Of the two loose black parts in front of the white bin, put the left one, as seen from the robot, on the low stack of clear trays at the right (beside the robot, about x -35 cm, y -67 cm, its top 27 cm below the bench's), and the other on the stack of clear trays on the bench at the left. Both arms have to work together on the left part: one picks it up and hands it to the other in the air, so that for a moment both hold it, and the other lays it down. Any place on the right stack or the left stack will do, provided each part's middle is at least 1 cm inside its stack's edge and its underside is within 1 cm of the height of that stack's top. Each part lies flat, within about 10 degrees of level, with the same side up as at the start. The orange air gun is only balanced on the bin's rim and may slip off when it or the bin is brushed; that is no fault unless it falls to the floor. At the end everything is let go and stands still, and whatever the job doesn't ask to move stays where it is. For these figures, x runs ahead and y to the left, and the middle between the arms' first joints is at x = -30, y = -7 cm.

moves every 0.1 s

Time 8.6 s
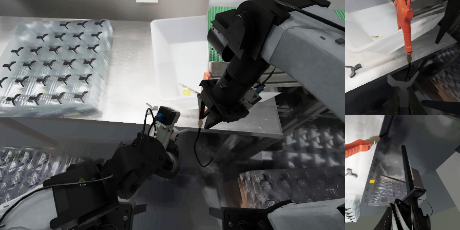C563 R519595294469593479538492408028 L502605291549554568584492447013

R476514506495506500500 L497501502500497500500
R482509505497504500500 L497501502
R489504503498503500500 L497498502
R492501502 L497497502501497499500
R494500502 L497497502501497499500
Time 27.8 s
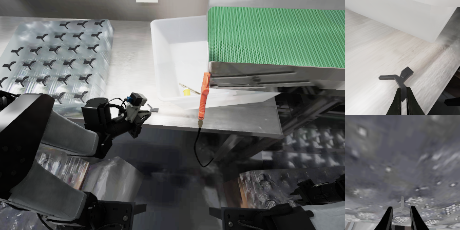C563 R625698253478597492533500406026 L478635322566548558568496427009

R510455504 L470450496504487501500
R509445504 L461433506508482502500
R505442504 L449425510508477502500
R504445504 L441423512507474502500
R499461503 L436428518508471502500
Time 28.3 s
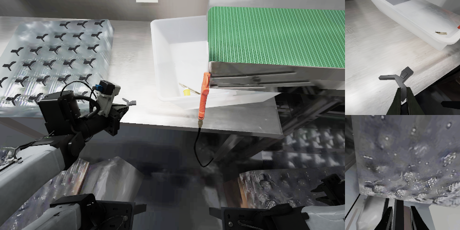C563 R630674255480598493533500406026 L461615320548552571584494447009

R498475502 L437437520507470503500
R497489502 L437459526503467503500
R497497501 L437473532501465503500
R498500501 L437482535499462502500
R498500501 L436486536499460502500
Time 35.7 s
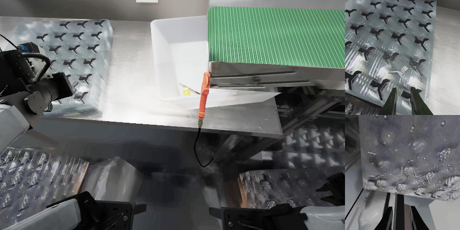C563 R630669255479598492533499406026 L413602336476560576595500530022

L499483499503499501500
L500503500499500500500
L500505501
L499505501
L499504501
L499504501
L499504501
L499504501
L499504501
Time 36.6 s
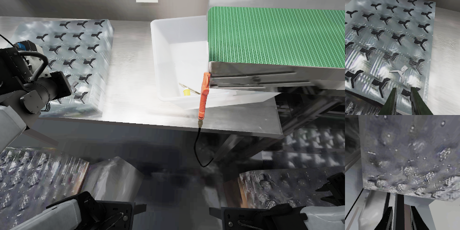C563 R630669255479598492533499406026 L414601335476561576595500530022

L500503501
hold
hold
hold
L503492499501497501529
L507485497501495501529
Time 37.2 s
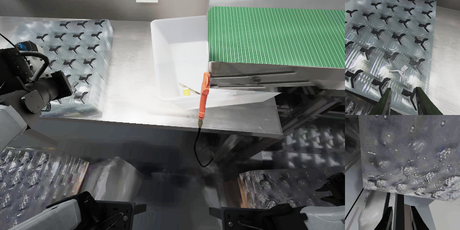C563 R630669255479598492533499406026 L414602335476562575595501531043

L527478498500497500514
L543468501500500499500
L560467504498502498500
L567470505496502498500
L573474503495501497500
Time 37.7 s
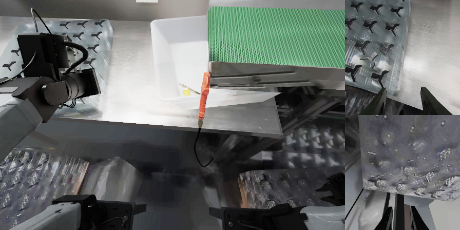C563 R630669255479598492533499406026 L440599332484573567598503520050

L573475503495499497500
L572478504496498496500
L571479505497498496500
L566487506499496496500
L562495508500496496500
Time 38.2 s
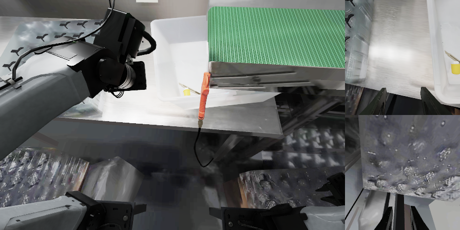C563 R630669255479598492533499406026 L473597331491582557599504510050

L552502510503494496500
L544504512505493496500
L530500511506493496500
L521495511506494496500
L510498504502497498500
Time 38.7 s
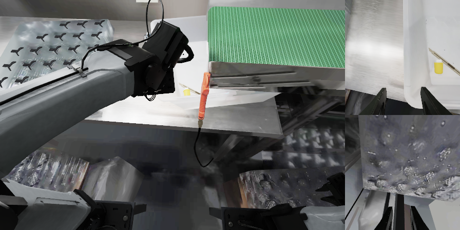C563 R630669255479598492533499406026 L487604332491582556599502512050

L507505498499500499500
L504503498
L504501499
L503501499
L503501499
L503501499
L503501499
L503501499
L503501499
L502501499
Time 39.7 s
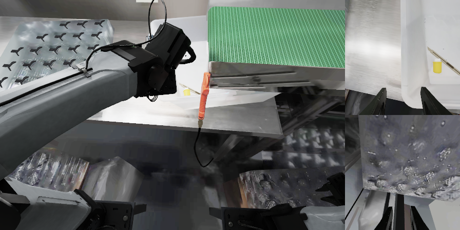C563 R630669255479598492533499406026 L489604332492583555599502512050

hold
hold
hold
L501504501
L501508502
L500517504
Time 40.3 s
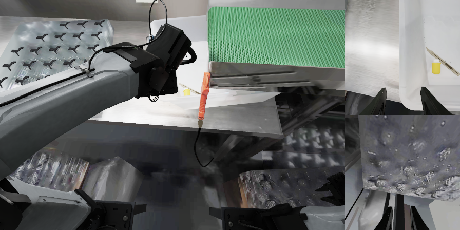C563 R630669255479598492533499406026 L489606333493582556599501512050

L499524504
L498526503
L496525502
L496517501
L496511500
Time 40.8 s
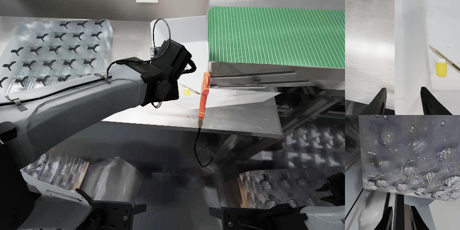C563 R630669255479598492533499406026 L490615333493583556599501512050

L497505501500500501495
L497502501500500501495
L496502501500500501494
L496501501500500501494
L496501500500500501494
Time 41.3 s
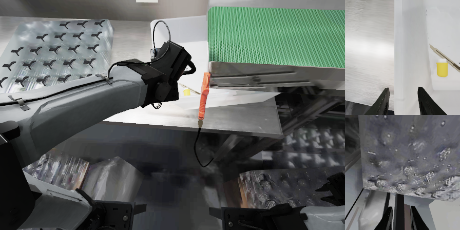C563 R630669255479598492533499406026 L490615333493583556599501512042

L497501501500500501494
L497501501500500501494
L497500501500500501494
L496500501500500501494
L496500501500500501494
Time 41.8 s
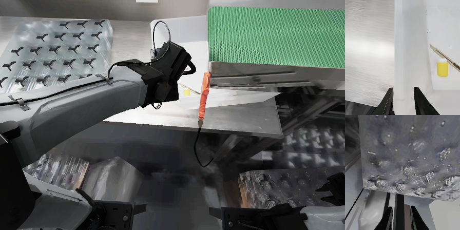C563 R630669255479598492533499406027 L490616333493583556599501512030

L497500501500500501494
L497500501500500501494
L497500501500500501494
L496500501500500501494
L496500501500500501494
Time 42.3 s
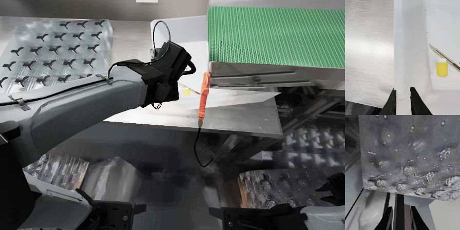C563 R630669255479598492533499406027 L490616333493583556599500511019

L497500501500500501494
L496500501500500502494
L495500501500500502494
L494500501500500503495
L494500501500500503495
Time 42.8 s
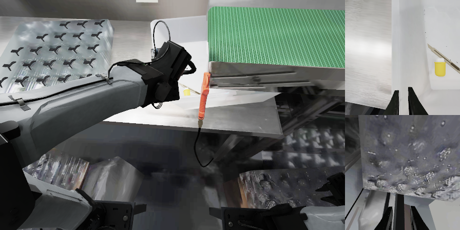C563 R630669255479598492533499406027 L491616333495583555599499511014

L494500501500500503495
L494500501500500503507
L494500501
L494500501
L494500501
L494500501
L494500501
L495500501
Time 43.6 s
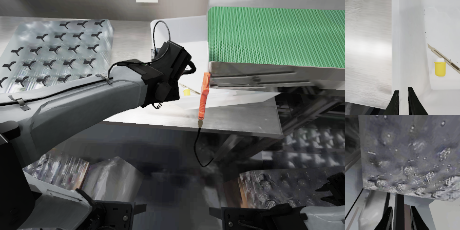C563 R630669255479598492533499406027 L491616333495583555599499511014

L495500501
L496500501
L496500501
L496500501
L496500501
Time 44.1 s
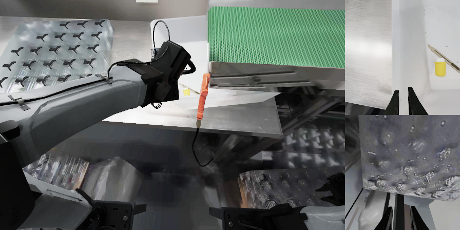C563 R630669255479598492533499406027 L491616333495583555599499511014

L496500500
L496500500
L496500501
L496500501
L496500500
L496500500
L495500501
L494500502
L492500504500501502500
L489500506
L487500507500502502500
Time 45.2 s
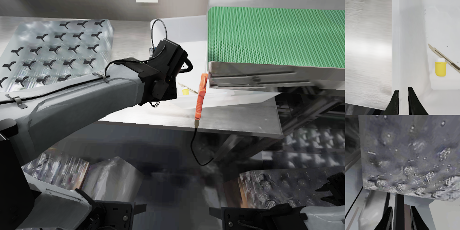C563 R630669255479598492533499406027 L489615334495583555600500509014

L486500509501503501500
L486501510501503501500
L486501509501504501500
L488501507500503501500
L488501506500503501500
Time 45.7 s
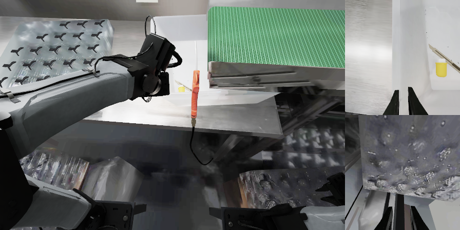C563 R630669255479598492533499406027 L485615338497583555600501504014

L491501504
L493501503
L495501501
L496501501
L497501500
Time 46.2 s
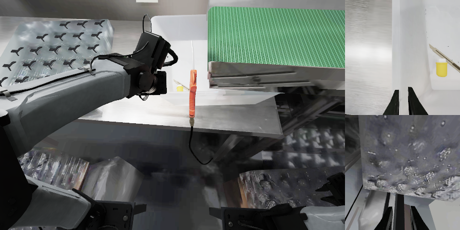C563 R630669255479598492533499406027 L483615339498583555600501502014

L497501500
L497501500
L497501500
L497501500
L497501500
L498501500
L498501500
L498501500
L498501500
L498501500
L497501501
L496501502500500500500
L492502504500501500500
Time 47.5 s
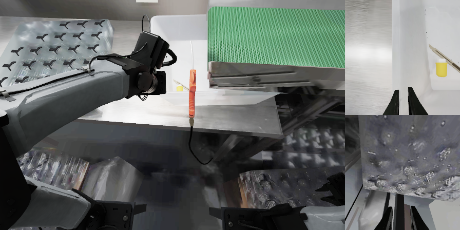C563 R630669255479598492533499406027 L483615340499583556600501502014

L489502506500502500500
L487502508500503500500
L486503509499504501500
L485503510499504501500
L485503511499504501500
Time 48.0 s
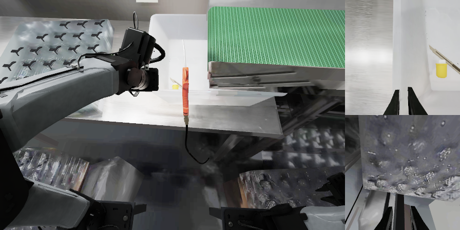C563 R630669255479598492533499406027 L477615343502583556600500497013

L487504510499504501500
L488504510499504501500
L492504508499503501500
L495504507
L497504505
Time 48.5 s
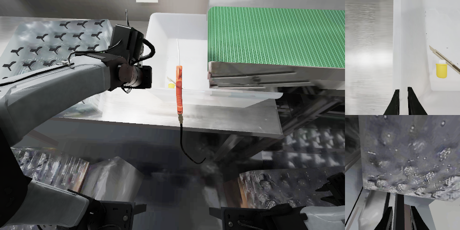C563 R630669255479598492533499406027 L474615346504582556600500493013

L499504504
L499504504
L499504504
L500504504
L500504504
L500504504
L500504504
L499504504
L500504504
L500504504
L500504504
L500504504
L499504504
L498504505
L496504506
L493504507
L492504508
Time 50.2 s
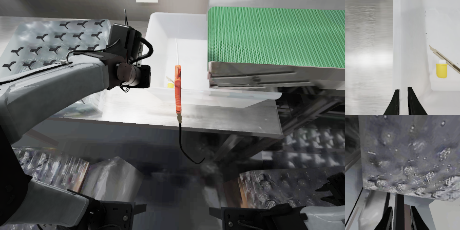C563 R630669255479598492533499406027 L473615347505583556600500491013

L490504508
L492504507
L493504506
L494504505
L495504505
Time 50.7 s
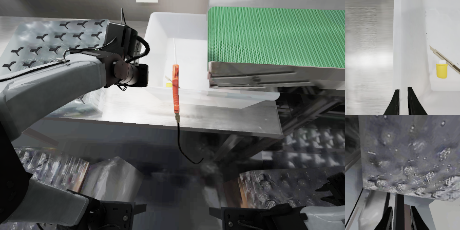C563 R630669255479598492533499406027 L471615347506583556600500490013

L495504505
L496504505
L496504505
L496504505
L496504504
L496504504
L496504504
L496504504
L496504504
L496504504
L496504504
L495504505499497500500
L495504506499497500500
L494504507499496500500
L493504509499494501500
L493504509499494501500
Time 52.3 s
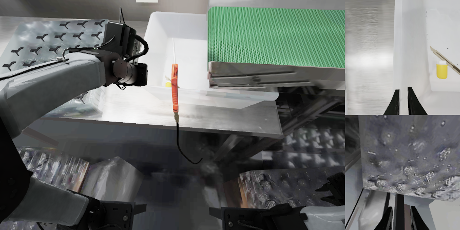C563 R630669255479598492533499406027 L470615348506583556600500490013

L493504508499494501500
L494504506499494501500
L494504506499494501500
L494504506499494501533
L494504506499495501533
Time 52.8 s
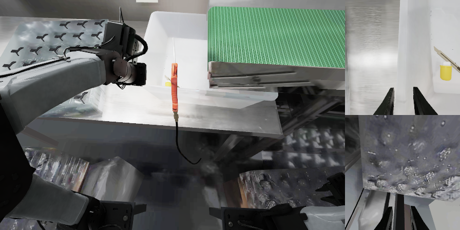C563 R630669255479598492533499406027 L468616349502583555600502493037

L499502504500496499516
L504498503501498498500
L504498503500498498500
L504498503500498498500
L504496503500498498500
L504493503501498498500
L504485501501498498500
L503477499501498498500
L503463496501498497500
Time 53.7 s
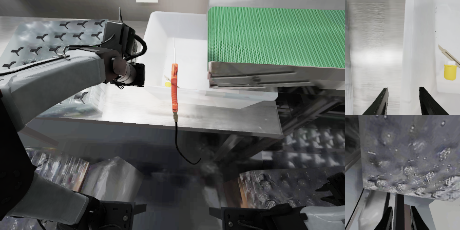C563 R630669255479598492533499406027 L467616348500585552600503494045

L503451494503498497500
L504440493506498496500
L508435494509499494500
L512440499510500493500
L514449501510501492500
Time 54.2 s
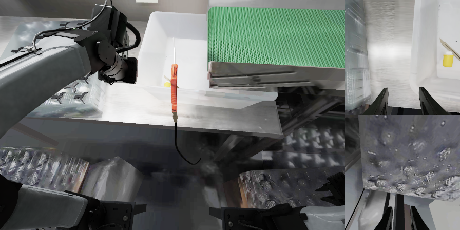C563 R630669255479598492533499406027 L463605342495587550600507496045

L516461503509501492500
L516469503507501492500
L516471504507501492500
L517471505507501492500
L517471505508501492500
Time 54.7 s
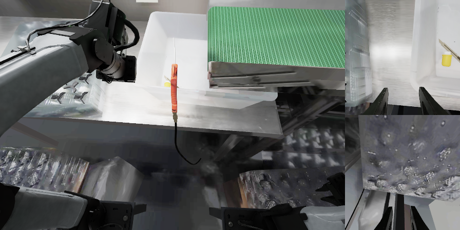C563 R630669255479598492533499406027 L463604342495587550600508497045

L517471505508501492500
L517471505507501492500
L517471505507501492500
L517471505508501492500
L517471505508502492500
L517472505507502492500
L517472505507502492500
L517472505507501492500
L500500500500500500500
hold
L503499500
L510497500501502497500
L513496500501502496500
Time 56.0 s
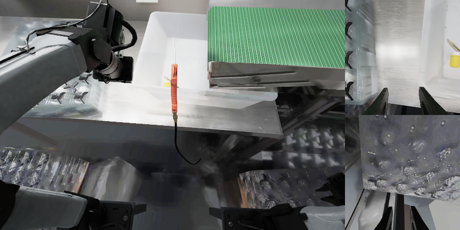C563 R630669255479598492533499406027 L460604342491586549599512499045

L513496500501502495500
L514495500501502495500
L514495500501502495500
L514495500501502495500
L514495500501502495500
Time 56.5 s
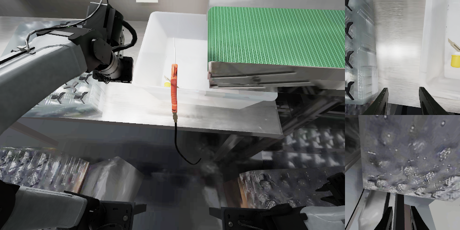C563 R630669255479598492533499406027 L459604342490586549599512499045

L514495500501502495500
L515495500501502494500
L514495500501502495500
L512495500501502495500
L512495500501502495500
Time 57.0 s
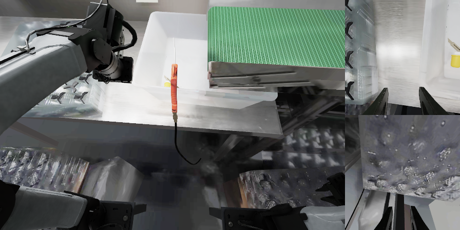C563 R630669255479598492533499406027 L459604342490586549599512499045

L512495500501502495500
L512495500501502495500
L512495500501502495500
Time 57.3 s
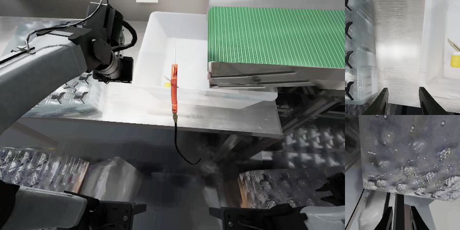C563 R630669255479598492533499406027 L459604342490586549599512499045

done
